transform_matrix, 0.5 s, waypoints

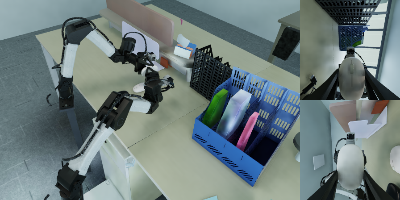R 449 190 175, 6 99 11, -7 11 -99, 55. L 473 217 176, 58 -81 -13, 8 -10 99, 55. Camera 159 -808 911, 21 71 -67, 96 -29 0
right matrix: 0.996 -0.070 0.055 0.449 -0.047 0.109 0.993 0.190 -0.076 -0.992 0.105 0.175; gripper: 0.055
left matrix: 0.812 0.077 0.578 0.473 0.583 -0.104 -0.806 0.217 -0.002 0.992 -0.129 0.176; gripper: 0.055

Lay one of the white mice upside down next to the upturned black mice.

right matrix: 0.996 -0.075 0.056 0.448 -0.049 0.097 0.994 0.192 -0.080 -0.992 0.093 0.172; gripper: 0.014
left matrix: 0.813 0.077 0.578 0.473 0.583 -0.104 -0.806 0.217 -0.002 0.992 -0.129 0.176; gripper: 0.094
